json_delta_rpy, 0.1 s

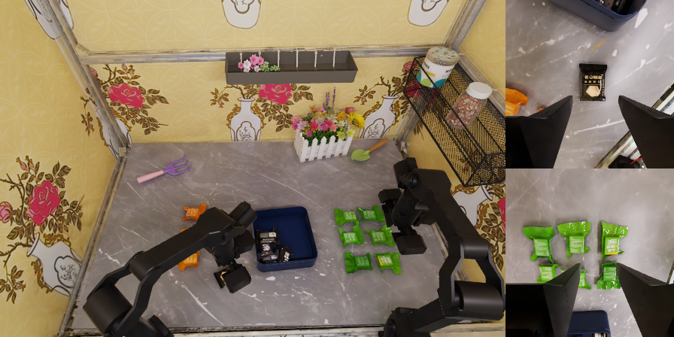R 262 -345 127, -1 -5 -100, -100 -1 1, 44. L 197 130 79, 0 0 -100, -88 -48 0, 56. Camera -116 53 898, 63 -1 -78, -3 -100 -1

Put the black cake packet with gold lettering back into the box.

{"left": {"position": {"x": 0.0, "y": 0.7, "z": -17.2}, "grip": 0.66}}
